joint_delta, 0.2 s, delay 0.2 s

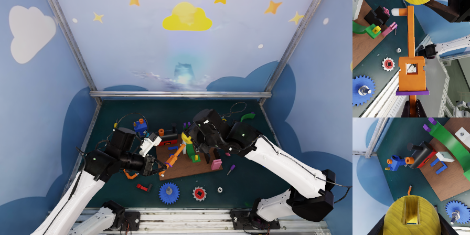R joints 56 83 94 -58 12 88, 245 -8 311, 54 43 -72, -39 -63 -67, 56. L joints -26 52 60 -59 48 -16, 129 97 275, 5 -85 -53, -51 -47 72, 8. Camera -132 60 879, 64 -2 -77, -1 -100 2

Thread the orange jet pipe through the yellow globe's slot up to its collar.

R500505501497500502488 L492497518510511490492
